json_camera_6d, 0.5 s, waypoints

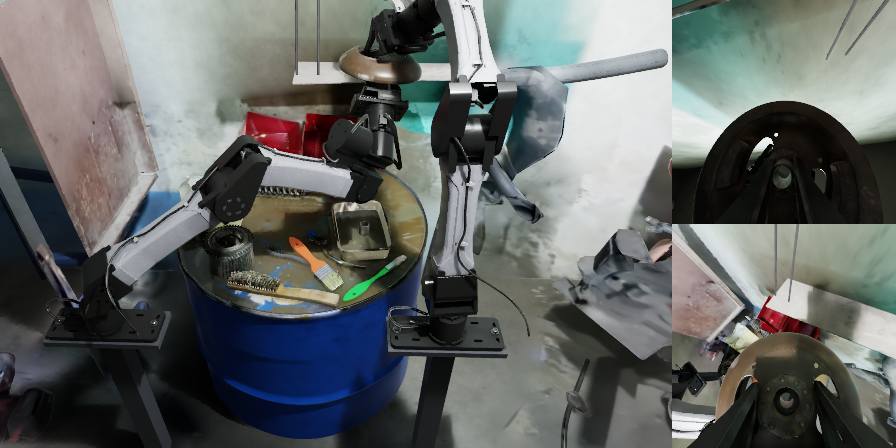R 87 -333 1013, -51 19 84, 82 -21 54, 58. L 84 -300 1033, 4 -96 28, -98 -9 -17, 24. Camera 790, 0 -77 -64
{"right": {"position": [0.087, -0.333, 1.013], "rotation": [-0.281, -0.958, 0.053, 0.816, -0.209, 0.539], "gripper": 0.058}, "left": {"position": [0.084, -0.300, 1.033], "rotation": [-0.186, 0.273, 0.944, -0.982, -0.088, -0.168], "gripper": 0.024}}

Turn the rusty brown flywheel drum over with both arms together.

{"right": {"position": [0.014, -0.378, 0.990], "rotation": [0.203, -0.969, 0.143, 0.546, 0.233, 0.805], "gripper": 0.040}, "left": {"position": [-0.010, -0.348, 0.994], "rotation": [-0.621, 0.147, 0.770, -0.694, -0.559, -0.453], "gripper": 0.000}}
